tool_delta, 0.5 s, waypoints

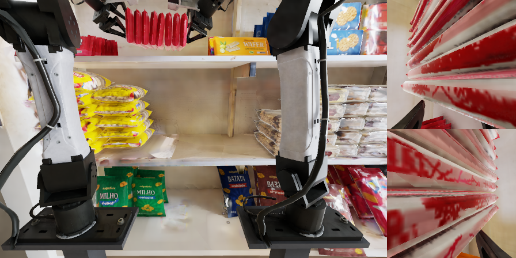R -18 -158 632, -58 49 65, -4 -82 58, 65. L -217 -169 609, 49 49 72, 2 82 -57, 65. Camera 298, 0 29 96, 100 1 0

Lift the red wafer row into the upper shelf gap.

R524487541509506506499 L512496541494521501499
